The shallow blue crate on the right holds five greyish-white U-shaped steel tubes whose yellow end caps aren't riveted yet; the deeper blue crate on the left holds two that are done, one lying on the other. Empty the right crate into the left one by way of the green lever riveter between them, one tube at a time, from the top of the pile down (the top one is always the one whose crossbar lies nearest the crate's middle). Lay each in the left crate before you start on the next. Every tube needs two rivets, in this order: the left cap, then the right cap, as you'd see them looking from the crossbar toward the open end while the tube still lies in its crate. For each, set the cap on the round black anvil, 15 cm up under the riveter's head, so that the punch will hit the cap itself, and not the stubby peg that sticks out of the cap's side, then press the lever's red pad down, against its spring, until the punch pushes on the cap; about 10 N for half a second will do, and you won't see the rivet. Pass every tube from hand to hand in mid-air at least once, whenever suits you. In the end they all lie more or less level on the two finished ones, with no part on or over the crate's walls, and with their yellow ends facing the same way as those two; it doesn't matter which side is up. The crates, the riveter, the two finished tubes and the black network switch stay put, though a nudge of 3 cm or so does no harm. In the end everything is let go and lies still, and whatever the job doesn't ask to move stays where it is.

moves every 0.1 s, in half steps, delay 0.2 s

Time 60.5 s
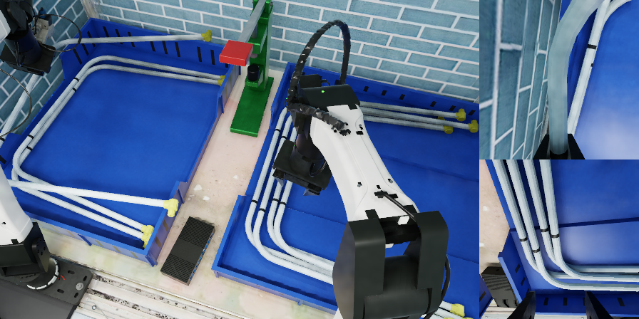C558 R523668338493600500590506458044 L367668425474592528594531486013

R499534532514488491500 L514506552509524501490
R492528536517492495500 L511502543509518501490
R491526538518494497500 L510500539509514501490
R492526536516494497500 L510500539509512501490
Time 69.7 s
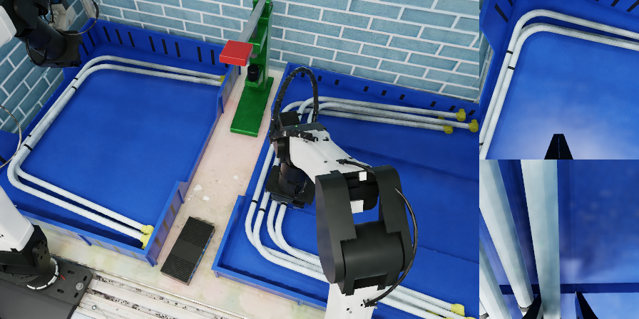C558 R522697344501600501594500465026 L399653416506591540600495497000

L501478489
L500486492
L499496496
hold
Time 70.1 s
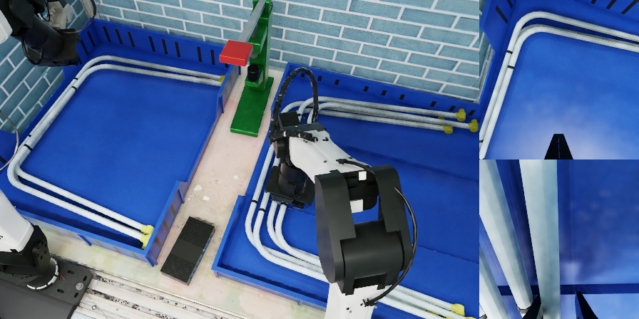C558 R522697344501600500594500465026 L400650414508591541600493496000

L498504501
hold
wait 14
R496500501500500500474 L525494492501490489500
R490500503500500500474 L548486485501478477500
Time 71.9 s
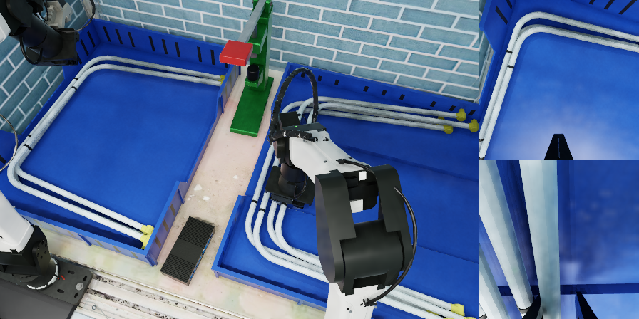C558 R522697344501600500594500465026 L400649414508591541600493496000

R493500504500502500489 L569472474502470468500
R493500504500502500489 L583454470508466464500
R495500504500502500489 L573442473511468467500
R493496504 L569438474513468467500
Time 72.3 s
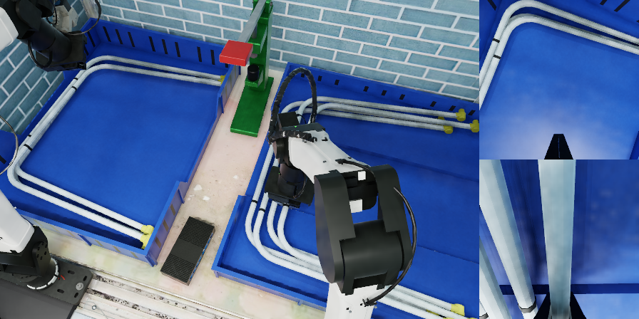C558 R522697344500600500594500466013 L406651411512591539599485504000

R493490504 L567442475511468467500
R491486505 L573446471508468466500
R491472505 L577444472510468465500
R491460505 L575440472513468467500
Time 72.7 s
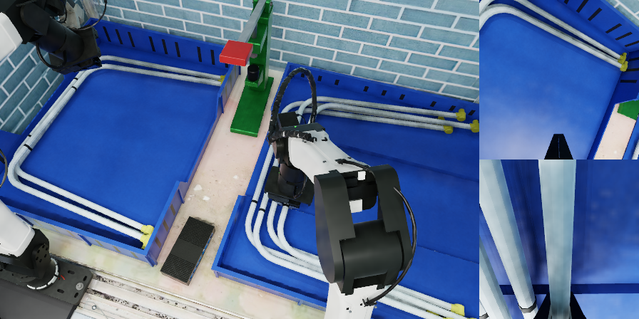C558 R522697344500600500594500466013 L418644406520587544595471515000

R491448505 L572440475513468467500
R492452509 L548448485511474476500
R492440509506498498490 L546448488513474475500
R495428510508496498490 L551444488512472473500
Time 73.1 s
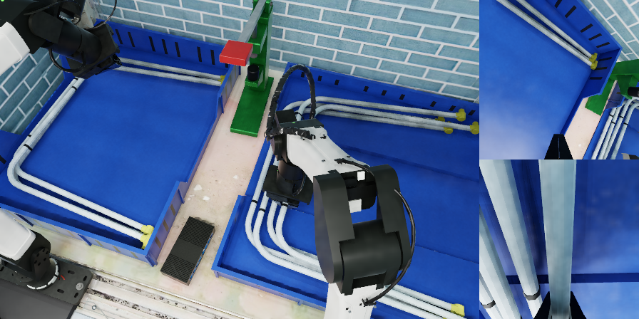C558 R521695343500600497594499466013 L432637401528583549587457523000

R495416510510494499490 L564436484516472470500
R496420514512496498490 L551440488515478474500
R497406484510480497490 L562424489519472467500
R497392457507466496490 L579408486523468459500
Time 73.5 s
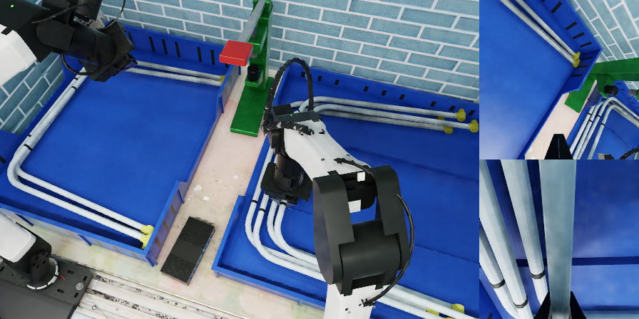C558 R519690341500600494594498467013 L441633397532579552580448529000

R495390443507456496490 L590398486526468456500
R497398444510454497490 L585392490528468456500
R502414447510456497490 L568390504528466456500
R508442464510468497490 L539414511523470466500
